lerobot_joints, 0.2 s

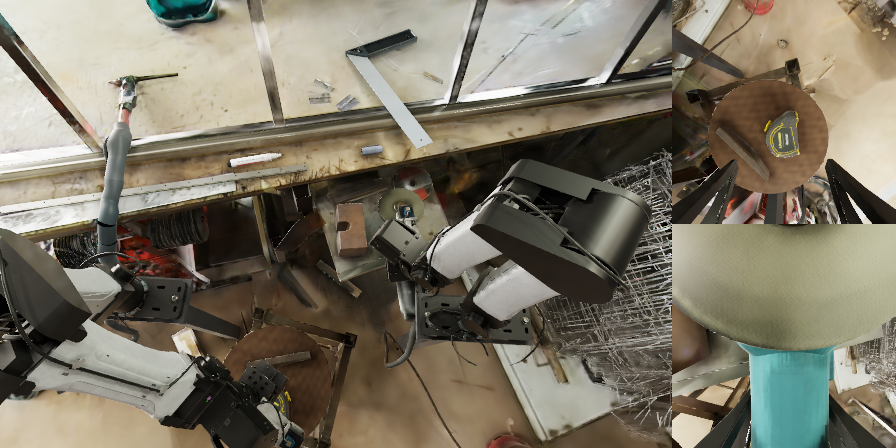R joints 56 92 9 4 17 44, 132 -214 40, 34 -1 -94, 15 -99 7, 58. L joints -125 106 40 -7 -2 -6, -176 56 67, -14 -26 -96, -88 48 0, 91. Camera -101 -67 823, 37 2 -93, 6 -100 0
{"right_j1.pos": 55.5, "right_j2.pos": 92.3, "right_j3.pos": 8.8, "right_j4.pos": 4.5, "right_j5.pos": 17.0, "right_j6.pos": 44.4, "right_grip.pos": 62, "left_j1.pos": -124.9, "left_j2.pos": 105.9, "left_j3.pos": 39.8, "left_j4.pos": -7.0, "left_j5.pos": -1.8, "left_j6.pos": -6.1, "left_grip.pos": 96}

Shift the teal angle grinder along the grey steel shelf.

{"right_j1.pos": 56.3, "right_j2.pos": 89.5, "right_j3.pos": 10.0, "right_j4.pos": 8.0, "right_j5.pos": 19.7, "right_j6.pos": 44.0, "right_grip.pos": 18, "left_j1.pos": -124.9, "left_j2.pos": 105.9, "left_j3.pos": 39.8, "left_j4.pos": -7.0, "left_j5.pos": -1.8, "left_j6.pos": -6.1, "left_grip.pos": 97}
